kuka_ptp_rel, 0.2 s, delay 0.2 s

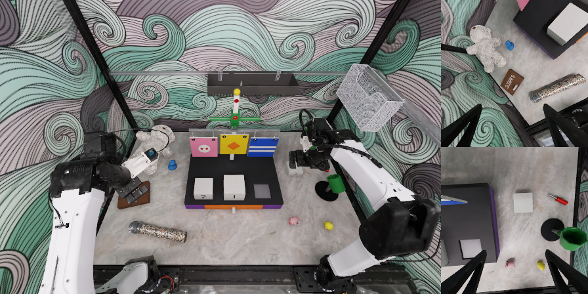R joints 5 96 88 -65 4 8, 366 -277 182, 30 -5 -95, -6 -100 3, 97. L joints 9 67 84 -77 2 58, 249 338 281, 49 5 -87, -65 -65 -40, 97. Camera -55 59 792, 65 0 -76, 0 -100 0

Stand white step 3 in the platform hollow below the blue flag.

R: PTP_REL {A1 -1.48, A2 3.63, A3 0.21, A4 2.81, A5 -0.48, A6 -1.37}
R: GRIP(96.7)
L: GRIP(97.0)
